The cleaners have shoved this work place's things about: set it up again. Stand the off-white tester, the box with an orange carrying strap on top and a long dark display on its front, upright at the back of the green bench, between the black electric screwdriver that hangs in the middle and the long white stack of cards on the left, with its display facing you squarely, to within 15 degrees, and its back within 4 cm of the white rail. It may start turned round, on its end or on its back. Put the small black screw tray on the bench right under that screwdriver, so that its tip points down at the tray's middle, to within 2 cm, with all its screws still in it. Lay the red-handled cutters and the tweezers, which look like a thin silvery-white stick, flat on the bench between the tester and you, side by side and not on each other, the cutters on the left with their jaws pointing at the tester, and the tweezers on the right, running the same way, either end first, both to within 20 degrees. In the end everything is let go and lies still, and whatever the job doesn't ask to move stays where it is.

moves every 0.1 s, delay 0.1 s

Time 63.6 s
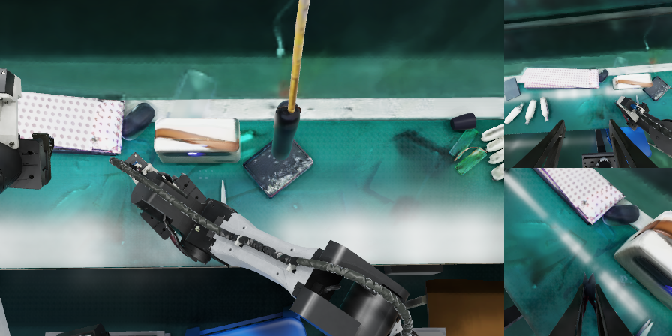C575 R453754309458579545574501567018 L416688311499583556600504496059

R519481515505531504490
R519482515506531504490
R518483515506531504490
R515485514507531504490
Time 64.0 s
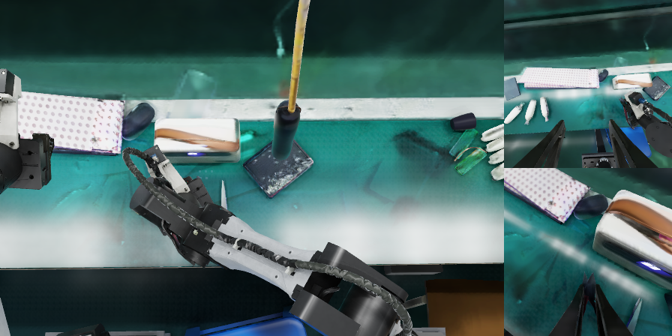C575 R460755311473579554589500545017 L416688311499583556600504496059

R514487515507531503490
R512492514507530502490
R513498512506529501490
R513500510505527500490
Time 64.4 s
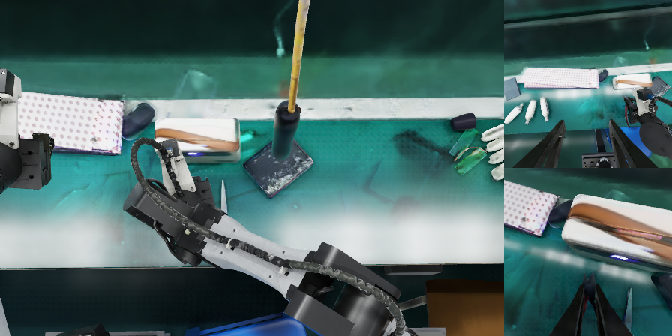C575 R464755313487578561598501520017 L416688311499583556600504496059

R512499509505526500490
R510498508506523500490
R508498507507521500490
R506501505507516500490
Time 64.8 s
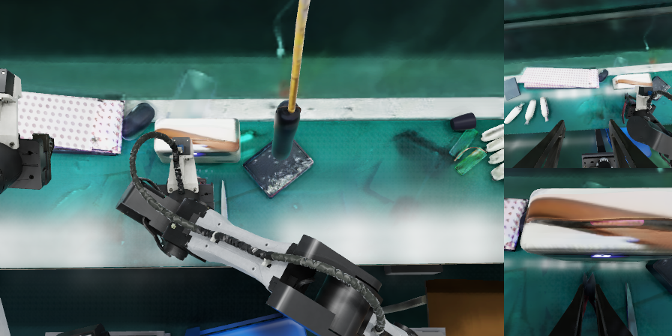C575 R467758314500579561600501498017 L416688311499583556600504496059

R504501505507511500490
R502500504506508499490
R501498505506506499490
R500496505507505499490
